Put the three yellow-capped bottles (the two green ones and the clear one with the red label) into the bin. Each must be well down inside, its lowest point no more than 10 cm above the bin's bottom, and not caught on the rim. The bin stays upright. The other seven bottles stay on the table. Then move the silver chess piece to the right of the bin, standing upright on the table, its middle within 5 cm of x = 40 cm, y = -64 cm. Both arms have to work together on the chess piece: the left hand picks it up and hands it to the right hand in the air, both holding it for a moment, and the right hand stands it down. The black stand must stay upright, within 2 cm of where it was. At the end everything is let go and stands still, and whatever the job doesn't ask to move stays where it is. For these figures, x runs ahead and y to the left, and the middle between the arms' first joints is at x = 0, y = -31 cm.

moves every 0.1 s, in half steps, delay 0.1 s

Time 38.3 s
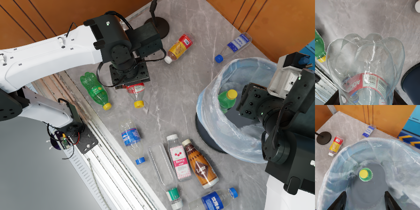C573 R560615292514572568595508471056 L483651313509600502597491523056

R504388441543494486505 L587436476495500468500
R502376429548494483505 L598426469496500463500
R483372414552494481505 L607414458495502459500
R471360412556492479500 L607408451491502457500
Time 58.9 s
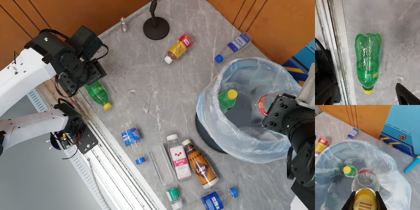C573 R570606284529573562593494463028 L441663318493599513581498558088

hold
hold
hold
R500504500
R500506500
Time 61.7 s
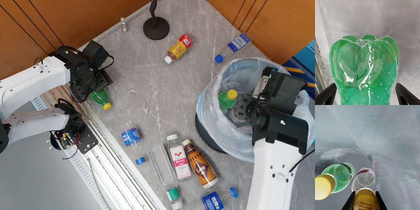C573 R571649295523587544595490470028 L442683320495599509580499559088

R505518488493504499500 L494502498499500502500
R504516485491504498529 L494502495499500502495
R504516485493504499529 L495502496499500502495
R506516484493504499517 L496502499500500500490
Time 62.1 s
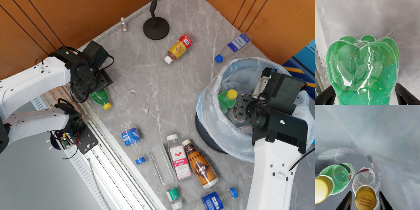C573 R571650296523587544595490470048 L442683320495599510580498559085

R504516485492504501500 L494502498499500502490
R504516485492504501500 L494502498499500502490
R504516485492504501500 L495504496499500502490
R506516487493504499500 L497504497499500502490
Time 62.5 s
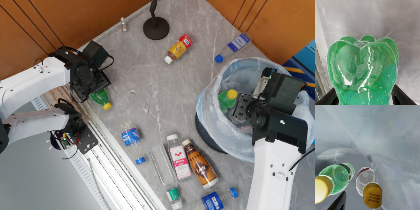C573 R571650296523587544595490470056 L442683320495599510580498559071

R506516487493504499500 L496504499499500502490
R506514487493504499500 L496504499500500500490
R505514488494504501500 L496504499500500500490
R505516488494504501500 L497504497500500500490
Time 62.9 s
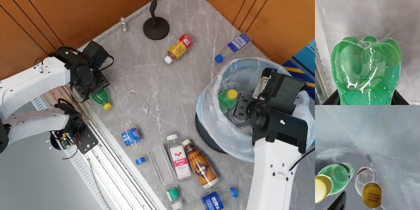C573 R572650295524587543595489470056 L442683320495599510580498559059

R503514487494504501500 L497504497499500502490
R503514487494504501500 L495504496499500502495
R505516488494504501500 L494504498499500502495
R500480482495508496500 L495474496499500502495
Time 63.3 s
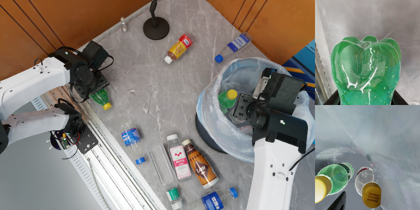C573 R572650295524587543595489470056 L442683320495599510580498559058

R495444475496512492500 L495444496497500500505
R493406468504514493500 L495408496
R493380468511514493500 L494392495
R494376457516510503500 L488394483491500505500
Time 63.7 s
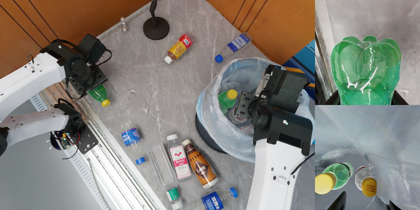C573 R571643294528586543593487467056 L442673322497599513580495559058

R498372449520508511500 L483404476484500510500
R498388449518502512500 L482422472484500510500
R502406453515498510500 L482436475485500509500
R500450466508498506500 L484466479489500507500
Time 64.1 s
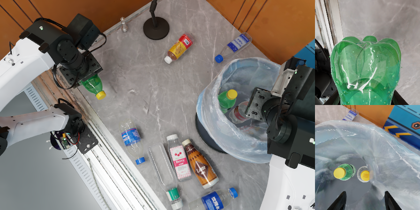C573 R572625291528581552593491464056 L442656322496599512580496559058

R496484483502498504500 L489488485492500504500
R495504493499500502500 L494504492495500503500
R500510497 L498506499499500502500
R501510498497502500500 L500506500
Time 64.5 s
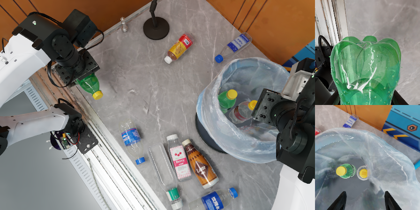C573 R572621289526580554593494464056 L441653320495599510580498559058

R501504498 L499506502
L497506500
L498506499
L498506499
L498506499
L498506499
L498506499
L498506499
L498506499
L498506499
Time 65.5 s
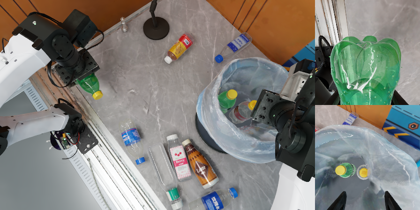C573 R572622289526581553593494464056 L441653320495599510580499559058

L498504499
hold
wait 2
R504480495508498496500 L524490512502502491500
R508464491515494494500 L551480523506504484500
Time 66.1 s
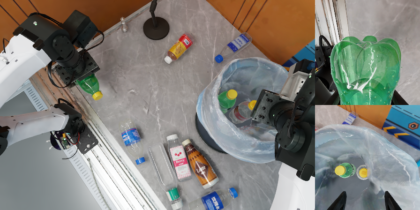C573 R572623289526581553593494463056 L441654320494599509580499559058

R509448486521492494500 L571470533509506476500
R508428484526490490500 L589454537510508469500
R513422477527488486500 L596448535509508466500
R512428473524488486500 L600446530508510468500
